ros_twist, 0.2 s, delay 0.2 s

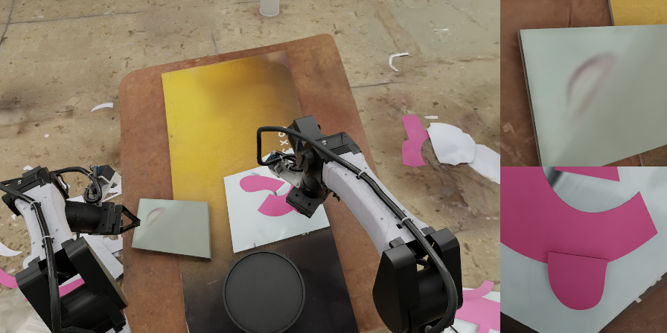R 426 -89 288, 20 -5 -98, 73 -66 18, 60. L 415 327 257, 23 -56 -79, -28 -82 50, 53. Camera 21 76 1038, 56 -4 -83, -8 -100 0

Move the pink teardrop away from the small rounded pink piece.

right_twist: {linear: {x: 0.005, y: 0.003, z: -0.056}, angular: {x: 0.01, y: -0.01, z: 0.01}}
right_gripper: {position: 0.060}
left_twist: {linear: {x: 0.000, y: 0.000, z: 0.000}, angular: {x: 0.00, y: 0.00, z: 0.00}}
left_gripper: {position: 0.053}
